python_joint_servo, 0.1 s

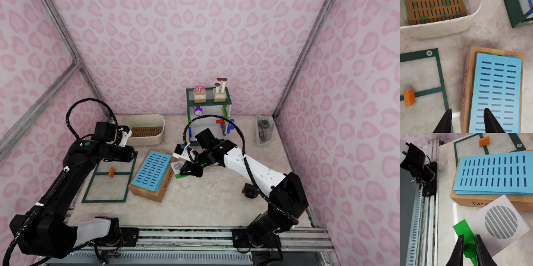R joints 39 87 71 -43 -40 -26, 215 10 194, -10 75 -65, 96 -11 -27, 14. L joints -5 69 68 -58 9 1, 291 252 203, 46 -19 -87, -17 -98 12, 39. Camera -145 -62 880, 64 0 -77, 1 -100 0
right.servo_j([0.687, 1.518, 1.243, -0.747, -0.691, -0.457])
right.gripper.move(0.014)
left.servo_j([-0.092, 1.212, 1.180, -1.019, 0.150, 0.013])
left.gripper.move(0.039)

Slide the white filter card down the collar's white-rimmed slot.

right.servo_j([0.570, 1.462, 1.167, -0.756, -0.824, -0.396])
right.gripper.move(0.000)
left.servo_j([-0.173, 1.224, 1.053, -0.878, 0.171, 0.056])
left.gripper.move(0.040)
